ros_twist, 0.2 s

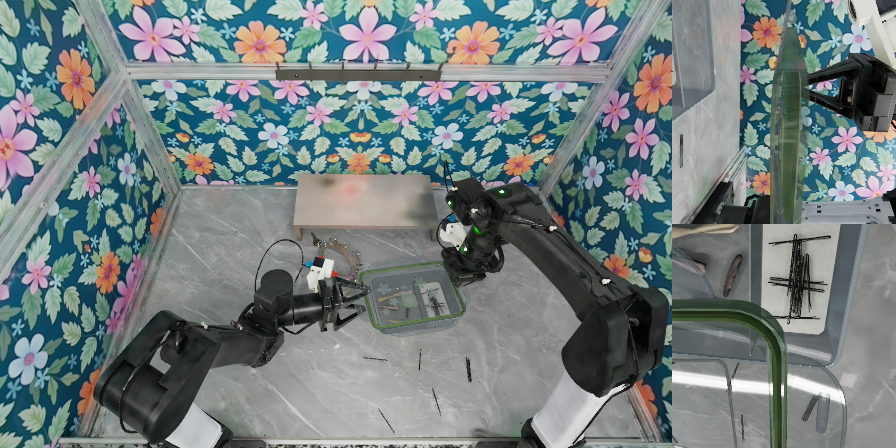R 299 -183 181, -3 7 -100, 21 -98 -8, 1. L 259 17 179, 22 -97 -11, 6 -10 99, 68. Camera -117 69 886, 63 0 -78, 0 -100 0

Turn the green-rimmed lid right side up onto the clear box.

right_twist: {linear: {x: 0.000, y: 0.000, z: 0.000}, angular: {x: 0.00, y: 0.00, z: 0.00}}
right_gripper: {position: 0.000}
left_twist: {linear: {x: 0.001, y: 0.001, z: 0.004}, angular: {x: -0.01, y: -0.02, z: 0.00}}
left_gripper: {position: 0.070}
